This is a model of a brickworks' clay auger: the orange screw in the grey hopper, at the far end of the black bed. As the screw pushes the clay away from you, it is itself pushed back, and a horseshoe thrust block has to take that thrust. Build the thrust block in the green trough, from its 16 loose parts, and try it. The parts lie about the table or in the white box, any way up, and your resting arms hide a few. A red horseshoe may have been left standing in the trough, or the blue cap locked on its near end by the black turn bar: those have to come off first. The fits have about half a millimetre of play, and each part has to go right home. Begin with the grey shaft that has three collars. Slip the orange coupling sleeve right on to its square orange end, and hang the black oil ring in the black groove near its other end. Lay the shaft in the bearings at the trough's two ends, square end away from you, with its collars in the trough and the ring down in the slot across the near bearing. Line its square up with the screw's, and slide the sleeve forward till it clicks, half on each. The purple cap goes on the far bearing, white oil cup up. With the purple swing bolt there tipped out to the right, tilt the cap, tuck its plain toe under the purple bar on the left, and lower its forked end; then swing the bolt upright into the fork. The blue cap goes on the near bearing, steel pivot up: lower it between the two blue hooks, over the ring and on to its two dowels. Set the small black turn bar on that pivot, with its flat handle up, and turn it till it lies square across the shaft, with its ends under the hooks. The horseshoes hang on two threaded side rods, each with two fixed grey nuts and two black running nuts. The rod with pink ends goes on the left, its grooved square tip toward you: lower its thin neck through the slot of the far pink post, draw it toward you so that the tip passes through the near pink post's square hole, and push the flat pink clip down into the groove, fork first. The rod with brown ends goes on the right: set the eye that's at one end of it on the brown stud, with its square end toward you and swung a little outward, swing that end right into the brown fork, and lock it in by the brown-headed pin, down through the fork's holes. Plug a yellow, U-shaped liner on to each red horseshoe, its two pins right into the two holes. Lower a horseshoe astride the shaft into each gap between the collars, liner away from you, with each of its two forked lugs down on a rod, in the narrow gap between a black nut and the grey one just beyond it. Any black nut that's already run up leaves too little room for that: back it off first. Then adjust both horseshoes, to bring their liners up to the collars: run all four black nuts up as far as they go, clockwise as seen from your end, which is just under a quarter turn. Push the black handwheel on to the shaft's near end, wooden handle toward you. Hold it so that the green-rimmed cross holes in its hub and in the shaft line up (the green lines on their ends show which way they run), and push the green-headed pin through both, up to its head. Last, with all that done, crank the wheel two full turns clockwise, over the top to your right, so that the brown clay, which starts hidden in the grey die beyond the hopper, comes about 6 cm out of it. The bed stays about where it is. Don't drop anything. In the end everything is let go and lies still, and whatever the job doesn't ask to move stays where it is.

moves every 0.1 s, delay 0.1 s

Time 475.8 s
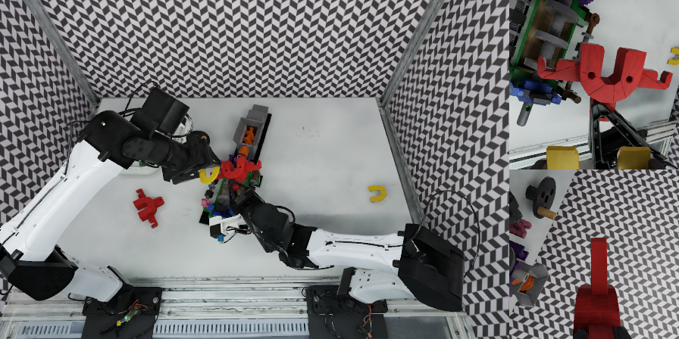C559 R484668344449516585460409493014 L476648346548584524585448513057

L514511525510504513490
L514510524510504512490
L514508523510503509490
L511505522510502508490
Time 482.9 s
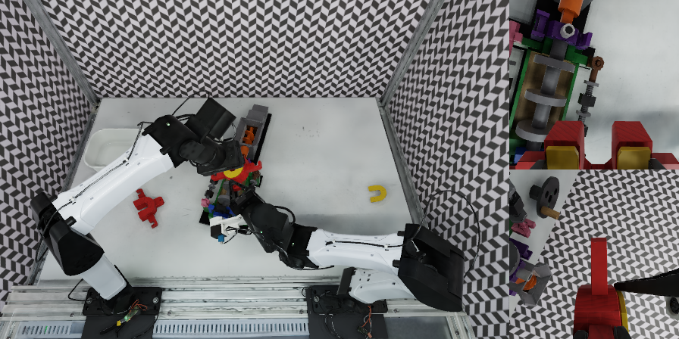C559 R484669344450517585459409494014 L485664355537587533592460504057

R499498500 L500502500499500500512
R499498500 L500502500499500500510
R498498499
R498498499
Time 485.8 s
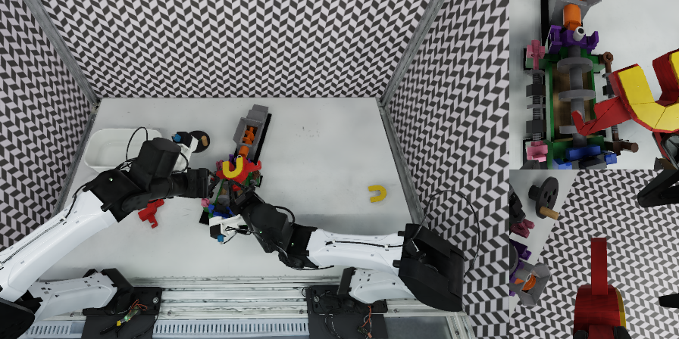C559 R484668344450517585459409494014 L468667345552569550585458468068

L495483506514501495500
L495483505513501495500
L494485504512500495500
L494485504512500495500
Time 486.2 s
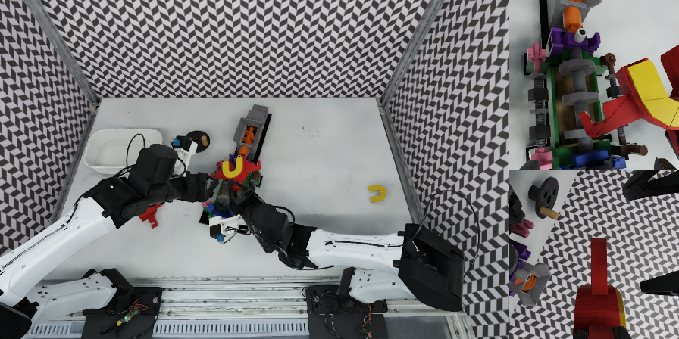C559 R484668344450517585459409494014 L467670346554566552584459465068

L494484504512500495500
L495481505511499495500
L496479504510499495500
L496478504509499496500
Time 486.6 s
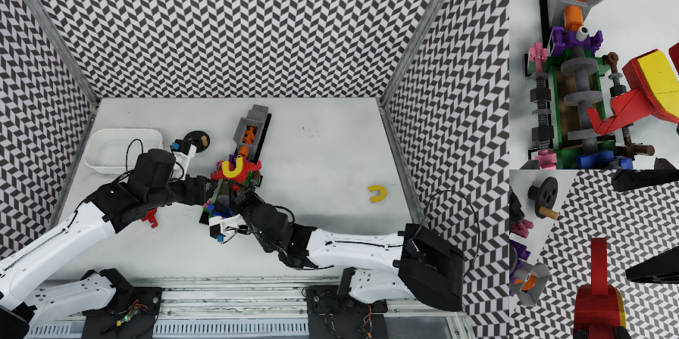C559 R484668344450517585459409494014 L467671346555564553584459463068

L496479503509499496500
L495479503509499496500
L495479503508499496500
L496482503507499497500
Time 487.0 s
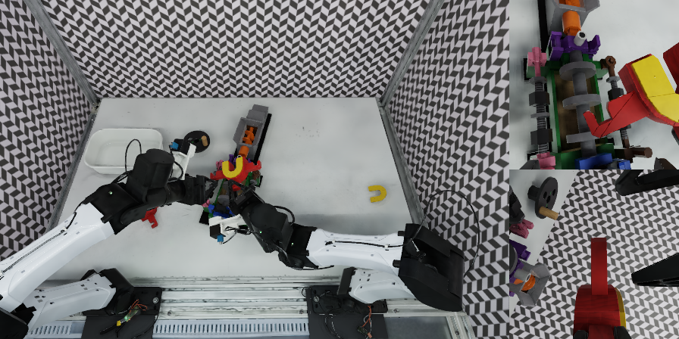C559 R484668344450517585459409494014 L466668346557560556582459461068

L498489503505499499500
L499496502
L499498502
hold
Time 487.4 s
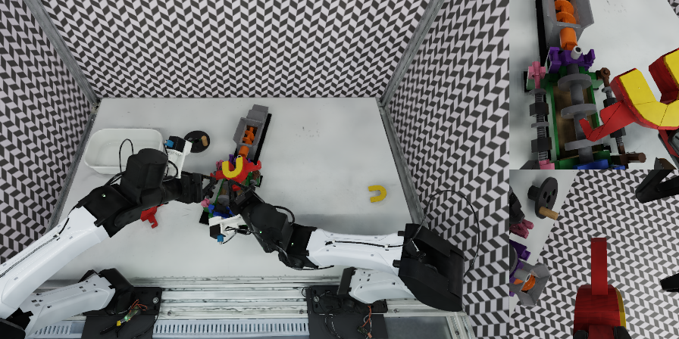C559 R484668344450517585459409494014 L466666346557558558582459460068

hold
R511489503494501503490
R522478507488502506490
R531472509482504509490
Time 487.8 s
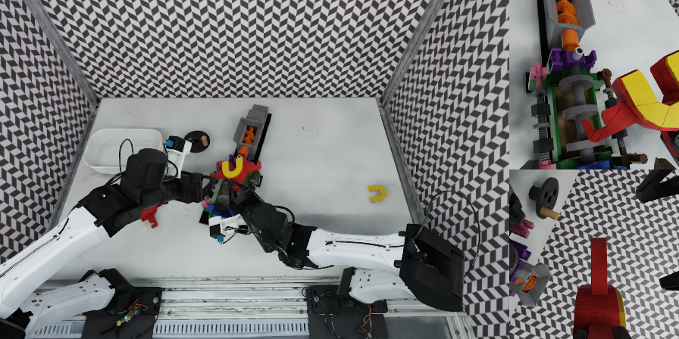C559 R486663345450518584463407498014 L466666347557558558582459461068

R536475510477507509490
R532492507472506506490
R528508505469505503490
R525519504466505501490
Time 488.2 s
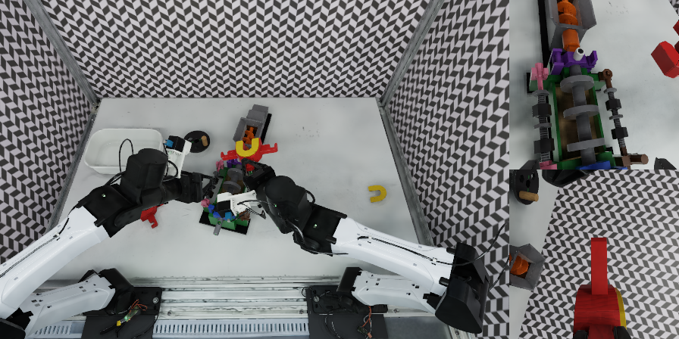C559 R494651350453526584475404516014 L466666347556558558583460461068

R523521503466506501490
R519521503466507502490
R515523502465507503490
R513523501465507504490
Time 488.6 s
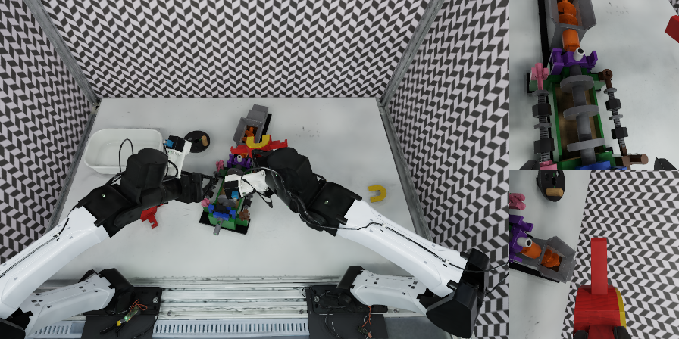C559 R499650355458549577483413546014 L466666347556558558583460461068

R512520499466507505490
R509518498467508506490
R507518497467508507490
R503520497467508507490
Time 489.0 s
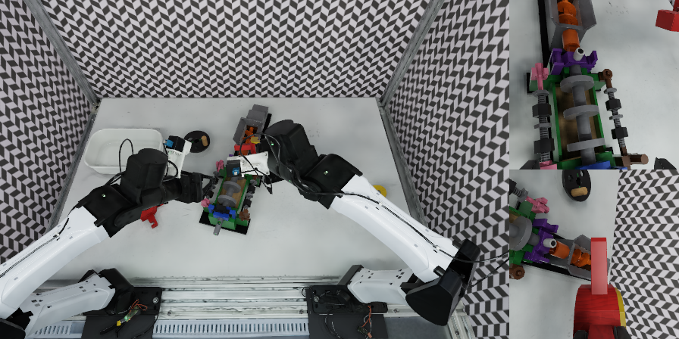C559 R500650359459564565493427568014 L466666347556558558583460461068

R501522497466508507490
R497524496466509507490
R494525495466509507490
R492527494466509507490
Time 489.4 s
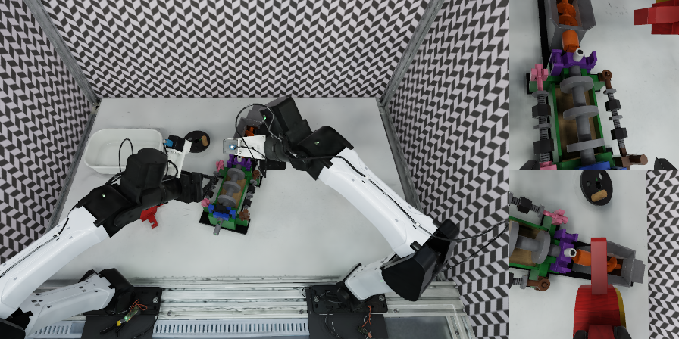C559 R497653362458574552503444583014 L466666347557558559582459461068

R490527493466509508490
R487530494466510508490
R484531493466510508490
R480534493467510508490
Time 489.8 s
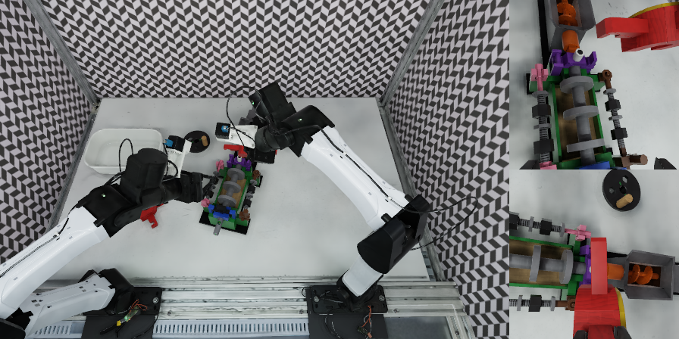C559 R489660365455583533515471594014 L466666347557558559582459461068

R478535493468509507490
R487527490475507505490
R487522490480505504490
R488517489483504504490
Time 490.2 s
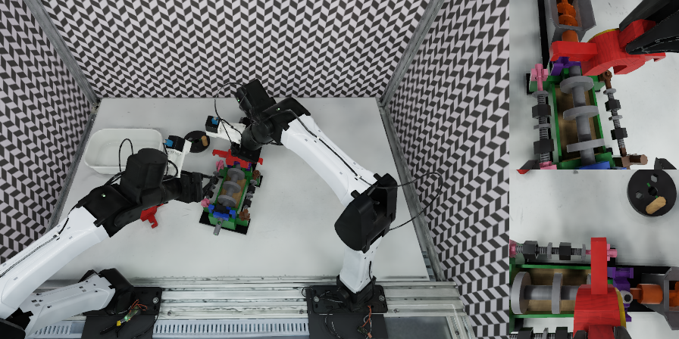C559 R483668367452585521523489597014 L466666347557558559582459461068

R486516491485504504490
R488517492486503503490
R493518490489502502490
R496516490492500501490
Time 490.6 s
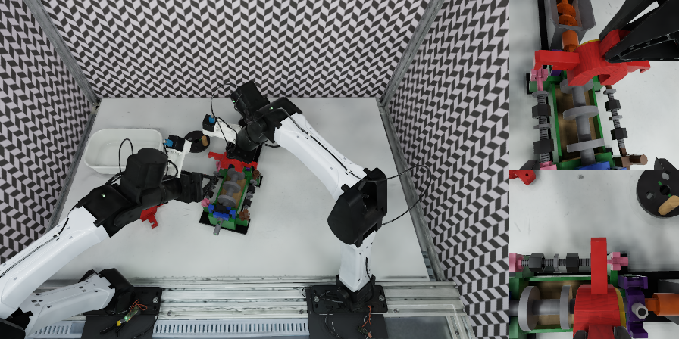C559 R480671367451586517526496597014 L466666347557558559582459461068

R500515490494500501490
R503519488493500499490
R504519487493500498490
R504515487494499499490
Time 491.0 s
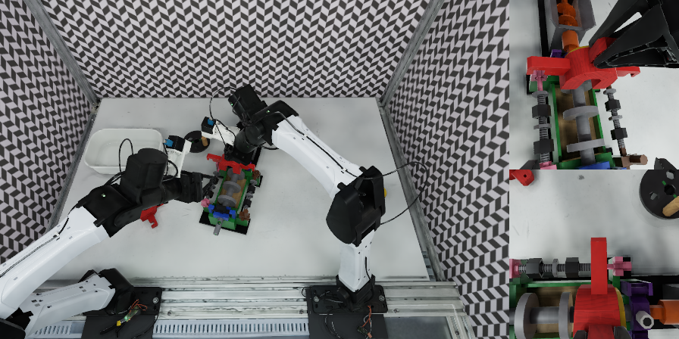C559 R479674368451585517526496597014 L466666347557558559582459461068

R505514488495499499490
R506512488495500499490
R505507488495500499490
R505503489496500500490
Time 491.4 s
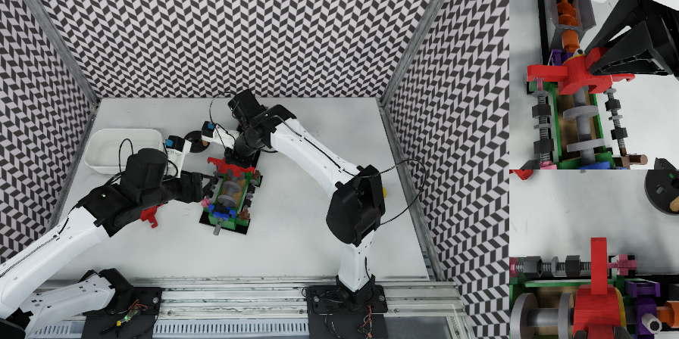C559 R479677368451586516526496597014 L466666347557558558582459461068

R505502488496500500490
R506503488495500499490
R506502487495500499490
R506500488496500499490
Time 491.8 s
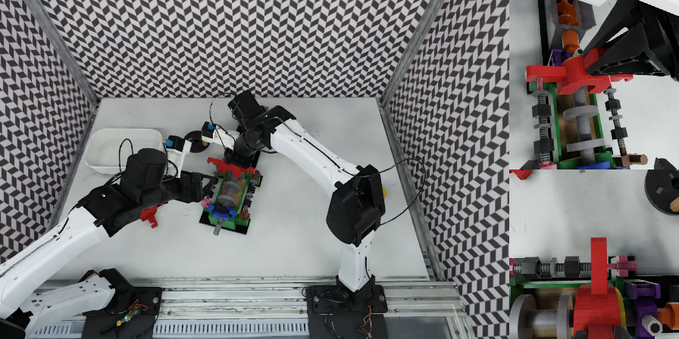C559 R479678367451586516526497597014 L466666347557558558582459461068

R505500489496500499490
R503499492497499500490
R501500495
R500501497
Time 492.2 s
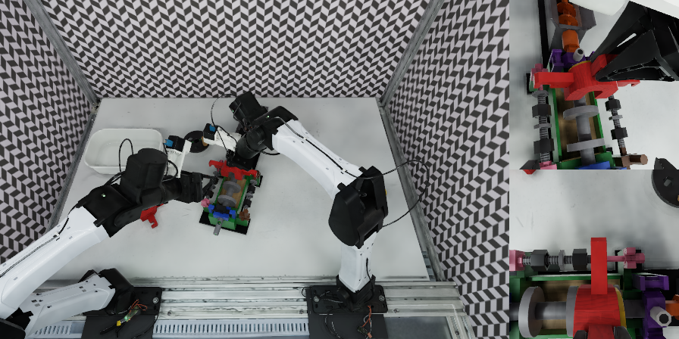C559 R480678365452586514526499597014 L466666347557558558582459461068

hold
hold
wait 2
R500503501
R500506501
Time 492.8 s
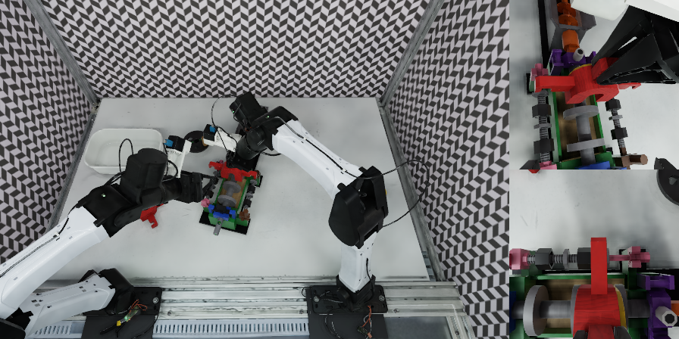C559 R481679364452587512525501597014 L466666347557558558582459461068

R500506501
R498506503
R497504505
R498505505
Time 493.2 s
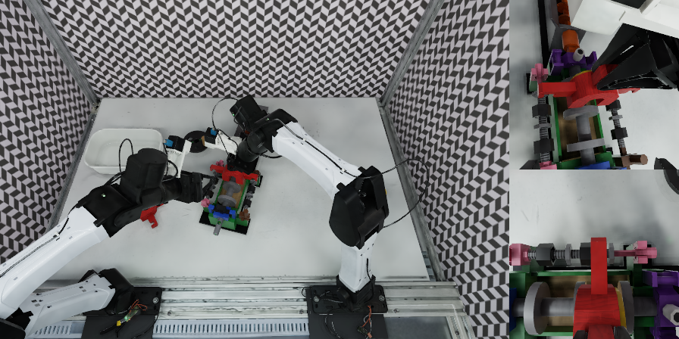C559 R481680363452587512525501597014 L466666347557558558582459461068

R498508505
R499510505
R500511504
R500514504
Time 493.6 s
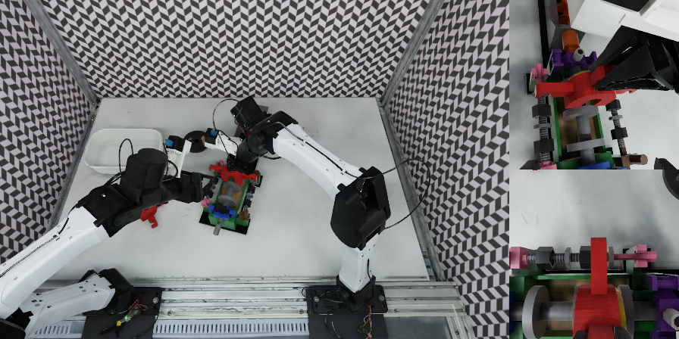C559 R480681363450586513525500597014 L466666347557558558582459461068

R500517504
R499518505
R499521505
R500500500500500500490
